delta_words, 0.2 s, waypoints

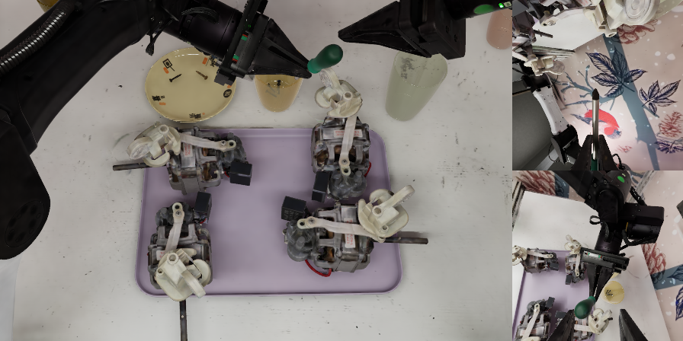R 91 354 335, -75 61 24, 8 -28 96, 38. L 56 485 371, 91 31 -28, 38 -34 86, 4. Camera 728, 0 90 44, 100 0 0

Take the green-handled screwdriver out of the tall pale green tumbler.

R down 4 near 2 tipnear 1 L right 1 up 2 tipnear 9 ccw 3 tipleft 3 close 4
